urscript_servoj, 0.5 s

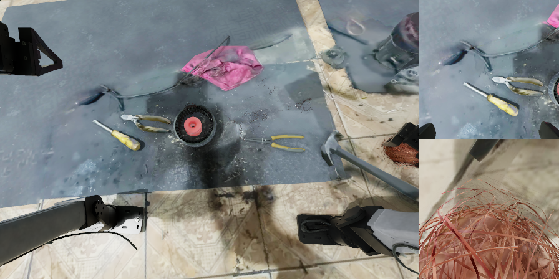R joints -45 91 54 -45 0 -2, 209 -510 35, 10 -8 -99, -68 -73 0, 85. L joints 12 76 99 -84 7 10, 275 351 305, 47 -1 -88, 1 -100 2, 92. Camera 41 2 569, 34 6 -94, 5 -100 -4
servoj([-0.7827, 1.5944, 0.9443, -0.7810, 0.0023, -0.0329]) # right
rq_move(20) # right
servoj([0.2150, 1.3286, 1.7274, -1.4707, 0.1252, 0.1735]) # left
rq_move(0) # left

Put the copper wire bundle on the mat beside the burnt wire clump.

servoj([-0.7238, 1.4925, 1.1428, -1.0296, 0.0086, -0.0323]) # right
rq_move(37) # right
